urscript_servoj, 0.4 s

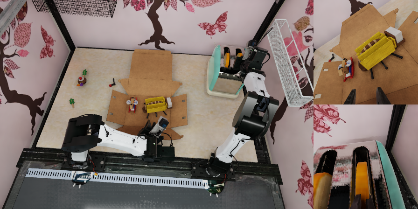R joints -19 104 80 -6 -10 -5, 521 -449 206, 86 -11 -50, -13 -99 0, 7. L joints -87 106 64 -47 -70 -55, 170 -3 120, 94 3 -33, -16 -83 -53, 27. Camera -184 -35 915, 50 1 -87, 6 -100 2
servoj([-0.3267, 1.8163, 1.3931, -0.1042, -0.1675, -0.0944]) # right
rq_move(236) # right
servoj([-1.5106, 1.8498, 1.1099, -0.8168, -1.2264, -0.9581]) # left
rq_move(180) # left

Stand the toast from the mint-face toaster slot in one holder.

servoj([-0.3272, 1.7975, 1.4969, -0.2280, -0.1682, -0.0948]) # right
rq_move(252) # right
rq_move(181) # left
